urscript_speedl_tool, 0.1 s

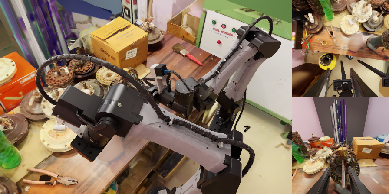R -12 630 606, -78 3 62, 62 8 78, 41. L -146 569 328, -38 89 25, 51 -2 86, 47. Camera 879, 0 76 65, 100 0 0

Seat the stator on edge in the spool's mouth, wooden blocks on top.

speedl(in_tool([-0.019, 0.000, 0.011, -0.04, -0.01, -0.03]), a=5) # right
rq_move(140) # right
speedl(in_tool([0.000, 0.000, 0.000, 0.00, 0.00, 0.00]), a=5) # left
rq_move(128) # left
